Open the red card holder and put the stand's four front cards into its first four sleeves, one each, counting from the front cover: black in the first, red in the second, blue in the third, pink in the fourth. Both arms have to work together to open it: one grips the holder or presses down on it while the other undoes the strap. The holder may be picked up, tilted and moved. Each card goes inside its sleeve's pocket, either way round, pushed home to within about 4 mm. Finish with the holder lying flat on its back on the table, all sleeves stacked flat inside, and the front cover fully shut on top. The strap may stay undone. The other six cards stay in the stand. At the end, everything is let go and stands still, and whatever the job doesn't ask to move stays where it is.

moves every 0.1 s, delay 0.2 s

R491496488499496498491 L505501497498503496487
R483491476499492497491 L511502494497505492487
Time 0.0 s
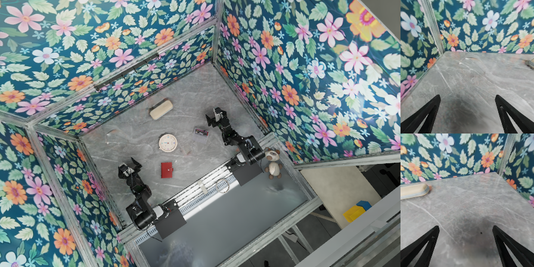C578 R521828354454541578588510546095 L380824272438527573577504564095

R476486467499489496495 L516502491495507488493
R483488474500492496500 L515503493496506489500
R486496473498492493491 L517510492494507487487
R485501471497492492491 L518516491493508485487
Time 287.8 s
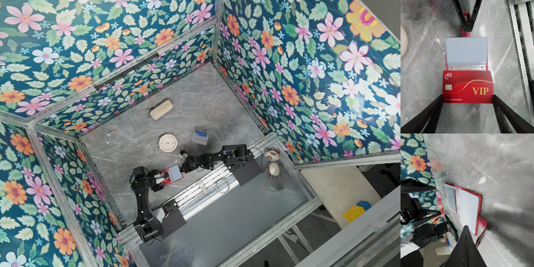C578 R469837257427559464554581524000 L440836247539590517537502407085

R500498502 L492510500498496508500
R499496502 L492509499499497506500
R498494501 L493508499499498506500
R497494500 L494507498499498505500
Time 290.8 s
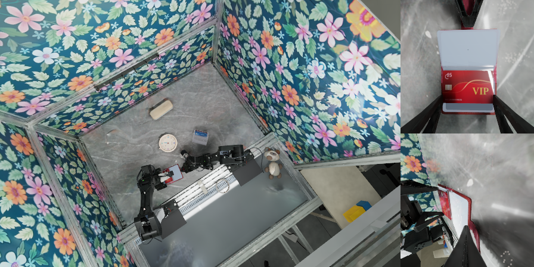C578 R470842258428561466555580525000 L442843248529594516538504408085

L503501500
R501502500 L502500500
hold
R501502500
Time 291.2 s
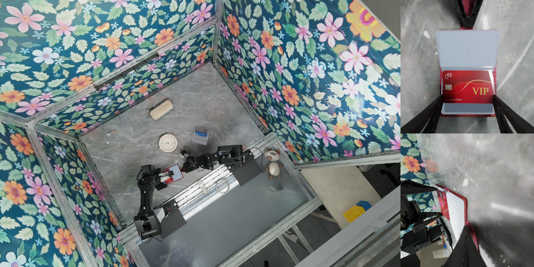C578 R470842258428561466555580525000 L442843248531594515538502408085

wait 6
L500500500
L501500500
L501501501
L501501501
L502501501
L502500501
L502500501
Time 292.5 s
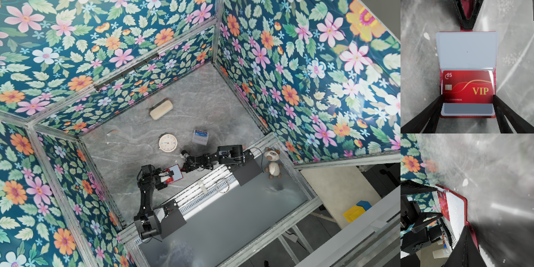C578 R470843258428561466555580525000 L443844248532594515538502408085

L502500501
L502500502
L503500502
L503500502
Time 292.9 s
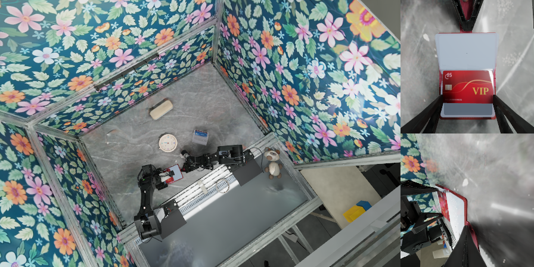C578 R470843258428561466555580525000 L443844248532594515538502407085

L503500502
L502499502
L502499502
L502499502
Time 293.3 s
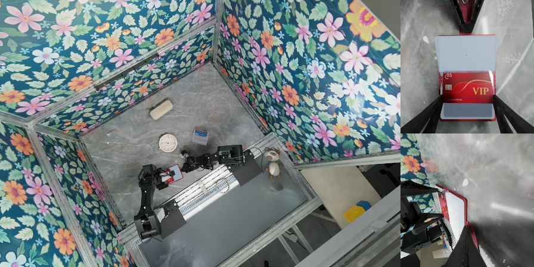C578 R470843258428561466555580525000 L444844249532594515538502407085

L503499502
L502499502
hold
hold
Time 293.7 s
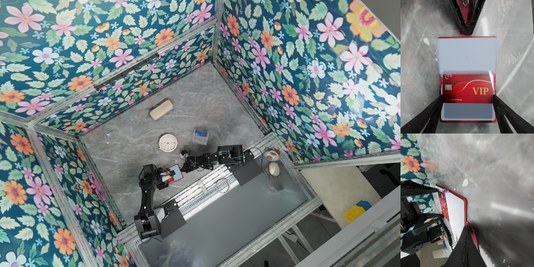C578 R470843258428561466555580525000 L445844249532594515537502407085

hold
hold
hold
hold
hold
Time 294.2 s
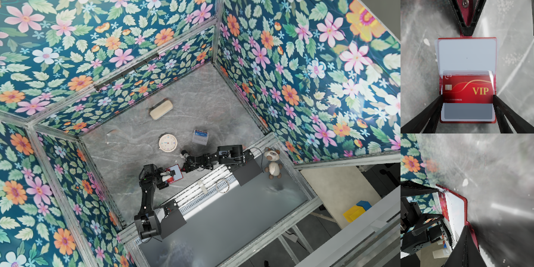C578 R470843258428561466555580525000 L445844249532594515538502407085

hold
L497500499
L495500498
L492500497
L491500496
L491498496
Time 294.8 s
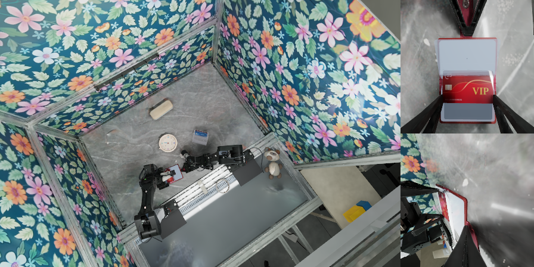C578 R470843258428561466555580525000 L445844249532594515538502408085

L494497496
L497497497
L498497499502502500500
L498498501502502501500
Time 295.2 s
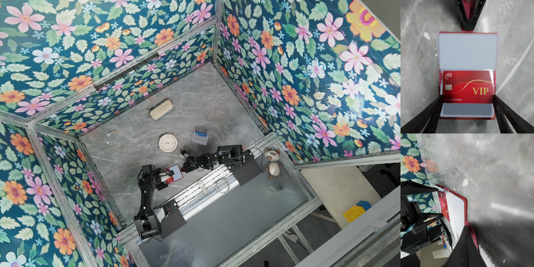C578 R470843258428561466555580525000 L443844248532594515540501408085

L499498502503502501500
L499498501503502501500
L499498501502502501500
L499498501502502500500
L499498501
L499498501
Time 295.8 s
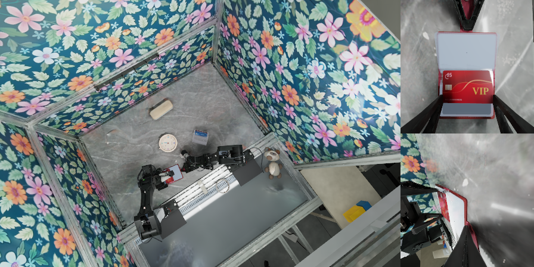C578 R470843258428561466555580525000 L443844248532594514540501408085

L499498501
hold
hold
hold
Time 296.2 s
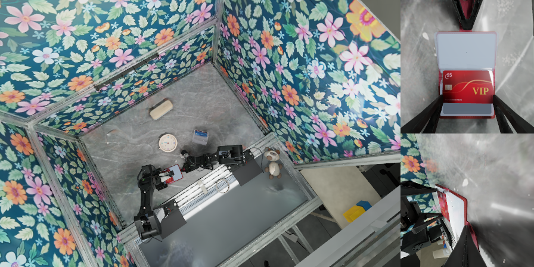C578 R470843258428561466555579525000 L443844248531594515538502408085

hold
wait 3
L501500501
hold
L501500502
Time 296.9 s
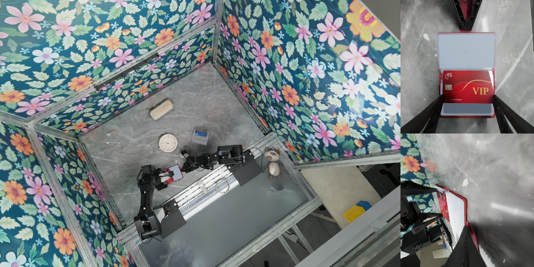C578 R470843258428561466555579525000 L443843248532594515538502407085

L501500502
L502500502
L502500502
L502500503
L503500503
L503500503
L504500503
L503500504
L504500504
L503500504
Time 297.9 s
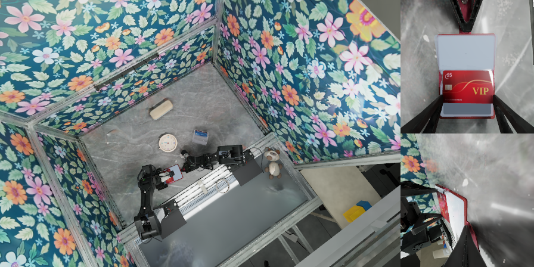C578 R470843258428561466555579525000 L444843248532594515538502407085

L504500504
L504500505
L504500505
L504500505
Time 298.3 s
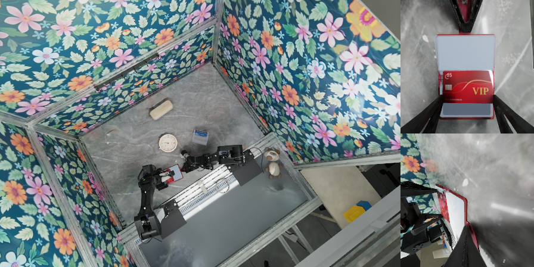C578 R470843258428561466555579525000 L444843248531594514538502408085

L504500505
L504500505
L504500505
L503500502
hold
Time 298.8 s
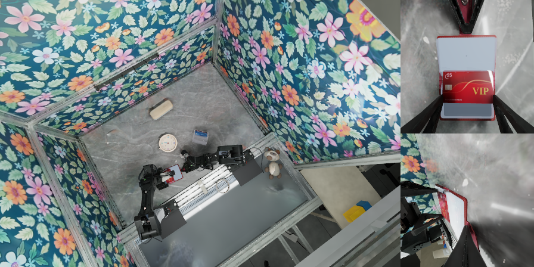C578 R470843258428561466555579525000 L444843249531594515538503407085

hold
hold
hold
hold
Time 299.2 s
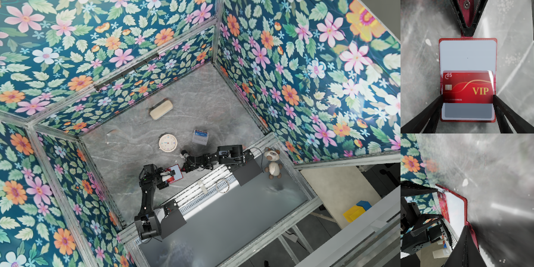C578 R470843258428561466555579525000 L445843249531594516538503408085

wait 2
L500501500501500499500
L502502500501500497500
L504502501502500495500
L505502500502501494500
L505503499502501495500
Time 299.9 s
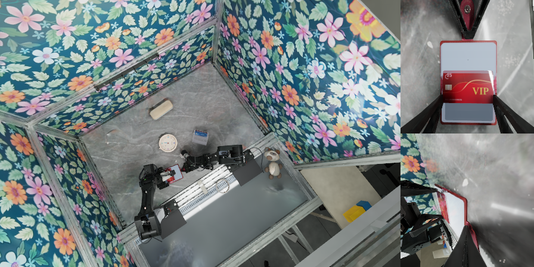C578 R470843258428561466555579525000 L446843250533593517538503408085

L505503499501501497500
L506504500
L507503500
L508504500500501498500
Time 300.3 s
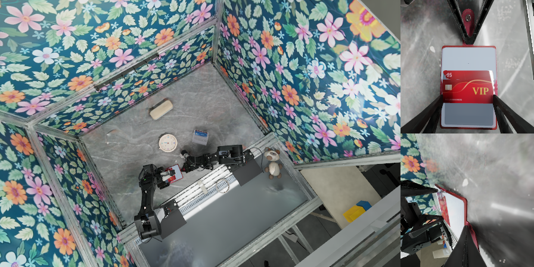C578 R470843258428561466555579525000 L447843251537591519539503408085

L509504501
L509504500
L509504501500500498500
L509504500
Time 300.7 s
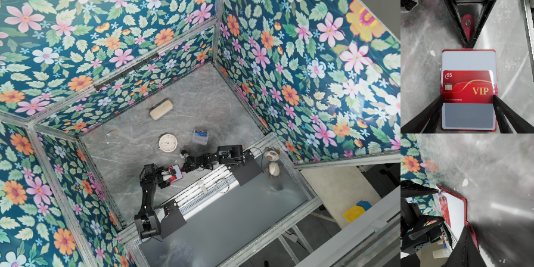C578 R470843258428561466555579525000 L449843252538590519538503408085

L509504500
L507504500
L504504498
L501504497
